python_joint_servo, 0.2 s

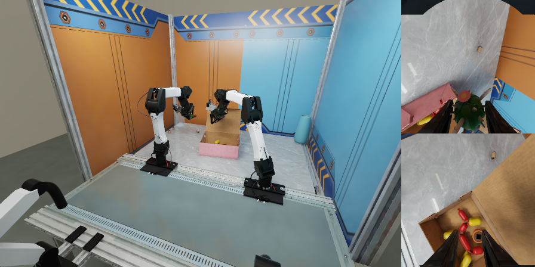R joints 44 120 122 -64 -10 -20, 339 73 203, 21 44 -87, 92 -40 2, 37. L joints -5 85 79 -51 2 -92, 376 269 210, 54 -8 -84, 84 -4 54, 50. Camera -828 -270 634, 86 33 -39, 36 -93 0
right.servo_j([0.776, 2.097, 2.127, -1.119, -0.176, -0.343])
right.gripper.move(0.037)
left.servo_j([-0.086, 1.483, 1.371, -0.886, 0.036, -1.599])
left.gripper.move(0.050)

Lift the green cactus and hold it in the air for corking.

right.servo_j([0.774, 1.955, 2.022, -0.840, -0.375, -0.079])
right.gripper.move(0.036)
left.servo_j([-0.102, 1.281, 1.186, -0.660, 0.309, -1.654])
left.gripper.move(0.007)
